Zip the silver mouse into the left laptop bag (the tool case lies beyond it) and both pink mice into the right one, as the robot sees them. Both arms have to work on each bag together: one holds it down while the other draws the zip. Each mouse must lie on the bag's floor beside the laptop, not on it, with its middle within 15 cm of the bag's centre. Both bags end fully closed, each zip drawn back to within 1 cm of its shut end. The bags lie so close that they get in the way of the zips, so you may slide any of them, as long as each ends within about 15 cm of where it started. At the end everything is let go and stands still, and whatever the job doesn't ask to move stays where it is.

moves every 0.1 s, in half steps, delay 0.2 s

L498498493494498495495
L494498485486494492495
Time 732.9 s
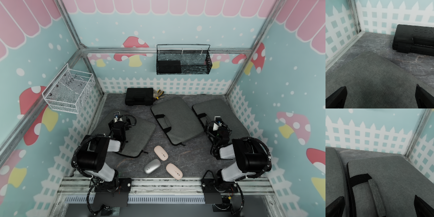C551 R593694379511516598599485491092 L429700385473530591596501528093

L489490469469488481486
L485484458457484471489
L478488440440478463482
L471514419422474457487
L471546397407474453484
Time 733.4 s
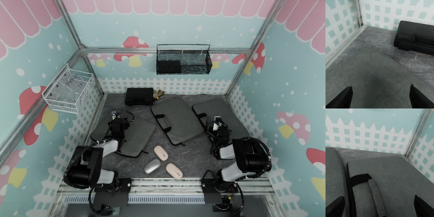C551 R593694379511516598599485491092 L427692382473544586594493534071

L475562382400474450491
L481570368401474448493
L483572365402476447500
L489572367408478449500
L495562377417480450500
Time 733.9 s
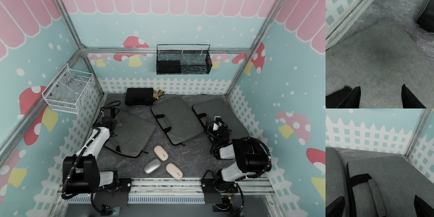C551 R593694379511516598599485491092 L420694371477581554585489552055

L506542401437486461500
L509524423452490470500
L512508449469494481500
L509500469481496488500
L506496479488498493500
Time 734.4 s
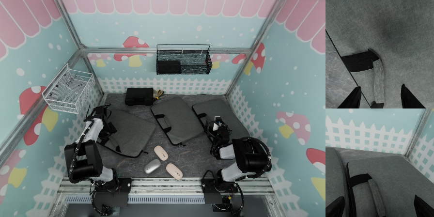C551 R593694379511516598599485491092 L417704354496599514575494566054

L504496485491498495500
L501496488492498497500
L500496490494498498500
L499498492
L501498493
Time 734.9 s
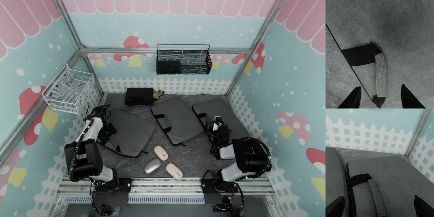C551 R593694379511516598599485491092 L418704353498599511575494566054

L501500496
hold
hold
hold
hold
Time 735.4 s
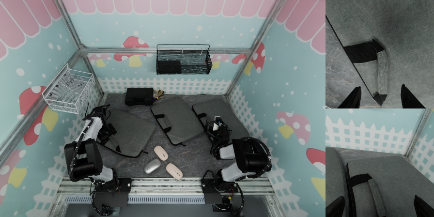C551 R593694379511516598599485491092 L418704352498600509574495567054

L503518502498498499500
L508534503495498496500
L509550502494498498500
L510558500
L507556498
L506550502
L504544505
L505540504
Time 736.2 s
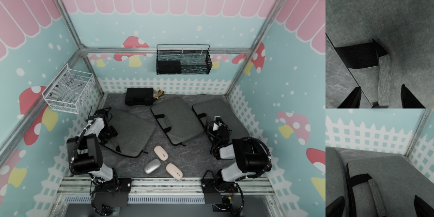C551 R593694379511516598599485491092 L418712351500600504573497568054

L505528504
L506518502
L504512501
L507510498
L506510495498500499460
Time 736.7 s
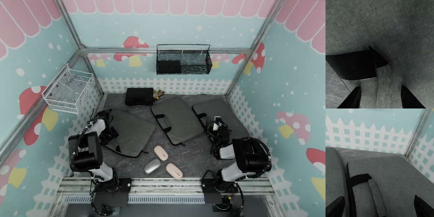C551 R593694379511516598599485491092 L418716352499600506573496569054

L506510495498500499460
L505510494498500499466
L503510492497502500481
L502510491497502500484
L502508491497502500484
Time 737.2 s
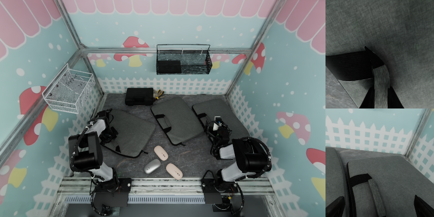C551 R593694379511516598599485491092 L419717353500600507572496569017

L503508492497502500484
L503508492
L503510492
L503510492
L503508492
L503508492
L503508492
L503510492
L503510492
L503508492
L503510492
L503508492
L503510492
L505500491498496499490
L507490491500492500490
L514490483500484500490
L518490476500478500490
L521490470500472500490
L522490469500470500490
L521490470500468500490
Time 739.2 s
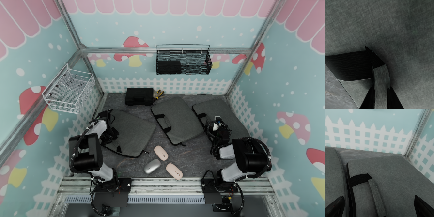C551 R593694379511516598599485491092 L421717351498600507570496571017

L519490469501466498490
L515490474501468498490
L513490477500468500490
L507490485500476500490
L501490488502480501490
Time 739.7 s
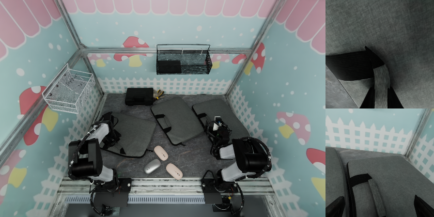C551 R593694379511516598599485491092 L425716346498600506559496580017

L499490489502484501490
L497490490502486501490
L498490493502488501490
L496490495502490501490
L496490495502490501490
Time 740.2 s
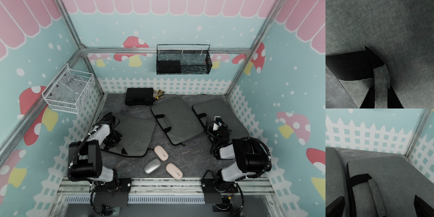C551 R593694379511516598599485491092 L426716346497600506556496583017

L497492498502494501490
L496492502
L496492505
L495494506
L495494506
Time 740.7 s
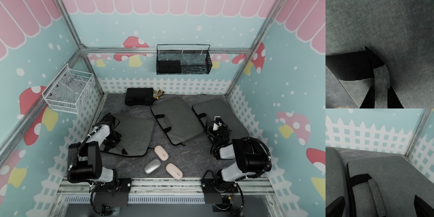C551 R593694379511516598599485491092 L426716344497600505552497585017

L497494508
L497494508
R482500501498492499494 L498498503502502501530
R464498500498486499494 L500500500500500500530
R423496501494470498481 L500500500500500500524
R385490501494454498484 L503506500
R352486501492440497473 L502492497496504499500
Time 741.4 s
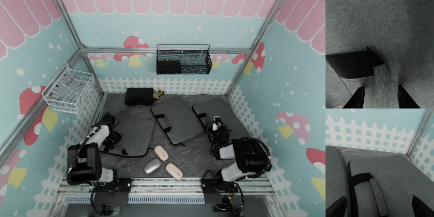C551 R590695379506518598599485496079 L426715344497600507551495586045

R337486505491432495481 L502474497496504499500
R326490502488428493471 L525442494494504498500
R323494499486426495480 L545420487492502497500
R321498495485424493474 L601446475489500494496
R322504494483422492484 L642484464488496493500
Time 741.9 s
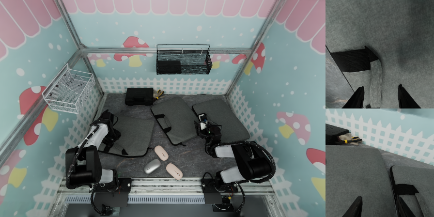C551 R558692380466522591591484538034 L427705347496599512550492586046

R324516492482418491482 L668520453485492491494
R325522488482414491490 L666528459486482492500
R324526485479410491492 L664530468489476491494
R326528479479408491500 L664532478491474493500
R332530475481404492495 L657528488495476494495
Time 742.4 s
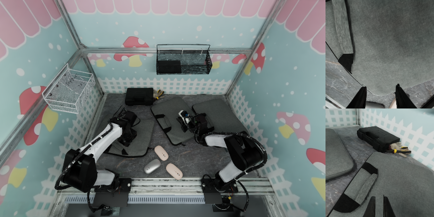C551 R526691383430530565564485575006 L456701343502599511553489584038

R340536471479404491500 L647526490498476493500
R348542468477402490500 L599538493495480496500
R354544463476402489500 L555552495496486499500
R354546453475408490500 L518550496495490504500
R356552444473416489500 L506542492494496505500
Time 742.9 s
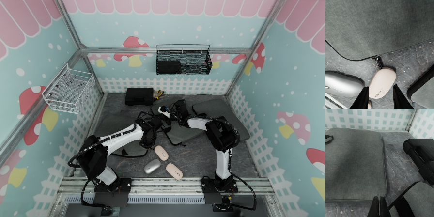C551 R491694387408536516513488598000 L485703340507599512544486589033

R372558433473438489500 L499538489492500507500
R387560427473460489500 L495538486491504508500
R428552433474478488500 L495538484490506510500
R449534455481490492500 L495538484490506510500
R477520477485496493500 L494532485491506508500
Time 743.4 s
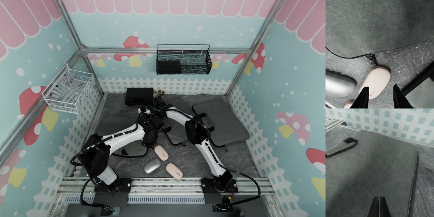C551 R458702381412540475470494595000 L486705342508599513539485591033

R495512491486500495500 L497518488495504504500
R504510498488500496500 L502504494
R505514496488500496500
R505516496491500495500
R505514496491500495500
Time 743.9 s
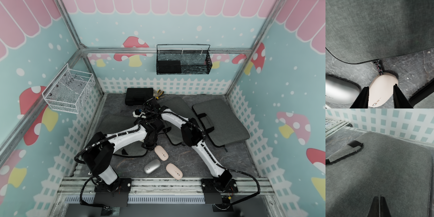C551 R454702378413540472468497595000 L486709340505599510540489591033

R505514496492500497500
R504508498494500498500
R503504500
hold
hold
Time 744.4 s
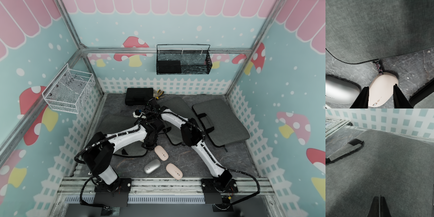C551 R455704378413541471469501595000 L486709340505599510541489591033

R498496499
hold
hold
hold
hold
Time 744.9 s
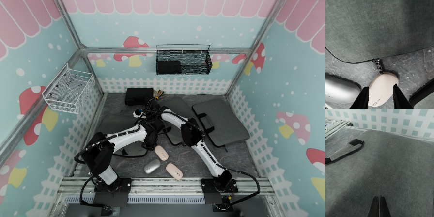C551 R455704378413540471468501595000 L486709340505599509541489591033

hold
L500514503
L501528506
L501542506500502500500
L499552504
L499550504
L501544506
L502540504
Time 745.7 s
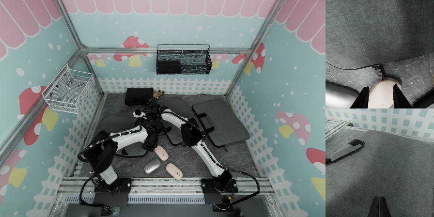C551 R455704378413540471468501595000 L486714340505600509542490590033

L502540504
L500538503
L499536504
L498530503
L498526503
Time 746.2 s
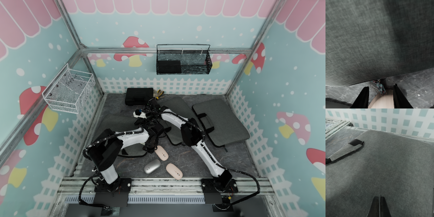C551 R455704378413540471468501595000 L486721340505599509542490590033

L497518500
L497514500
L496512499
L496512499
L496512499
